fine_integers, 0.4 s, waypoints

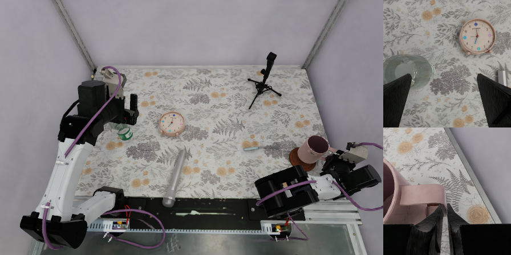R 182 -519 95, 88 -31 -36, -37 -93 -10, 4. L 279 248 277, 79 -20 -58, -25 -97 0, 85. Camera -183 -4 945, 51 3 -86, 2 -100 -2
18220,-51854,9536,24311,-5490,16901,444,27907,24826,27745,26731,-3384,13833,8460

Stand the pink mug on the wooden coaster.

18617,-51648,8536,24258,-4846,17290,0,27943,24848,27794,26729,-3402,13837,8460
